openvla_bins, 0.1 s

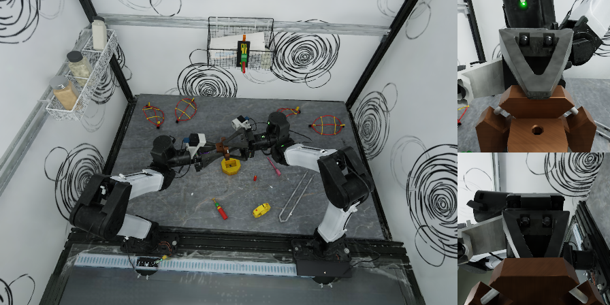R -6 -14 830, -98 20 -10, 0 47 88, 77. L -35 -8 829, 97 -19 11, 22 86 -46, 31. Camera 930, 1 -55 -84

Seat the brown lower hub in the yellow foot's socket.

128 128 128 128 128 128 102 128 128 128 128 128 128 125
